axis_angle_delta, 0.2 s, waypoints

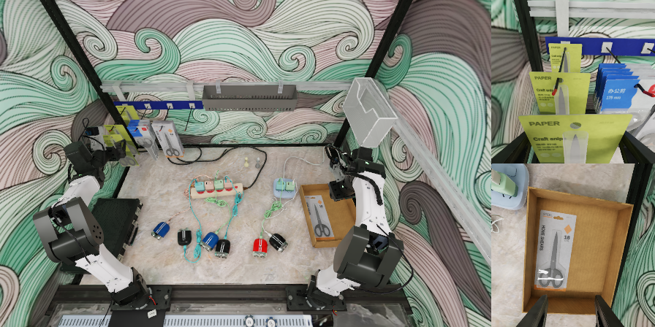R 316 -414 186, 28 -4 -96, 18 -98 10, 46. L 516 487 275, 98 1 -18, 1 -100 1, 83. Camera -108 -69 883, 64 1 -77, 0 -100 -1

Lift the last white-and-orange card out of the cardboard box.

right position: -1.4 -1.0 -1.8; rotation: 0.39 0.75 -0.53 10.3; gripper: 4.6
left position: 0.0 -0.1 -0.2; rotation: 0.20 0.74 -0.64 0.6; gripper: 7.8
